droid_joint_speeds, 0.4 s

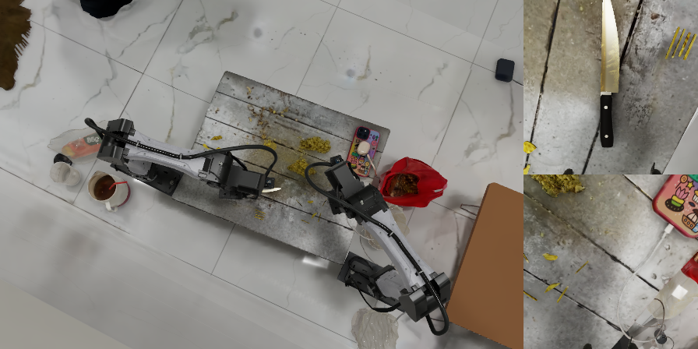R joints 57 83 75 -71 8 13, 170 -172 165, 20 9 -98, 68 -73 8, 17. L joints -79 89 75 -68 -4 -10, 73 107 141, 10 -12 -99, -92 -38 -5, 41. Camera -85 -43 1428, 16 8 -98, 44 -90 0

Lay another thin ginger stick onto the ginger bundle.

[0.41, 0.70, 0.06, 0.53, -0.17, -0.23, 0.84, 0.58, -0.63, -0.23, -0.18, -0.10, 0.01, 0.45]
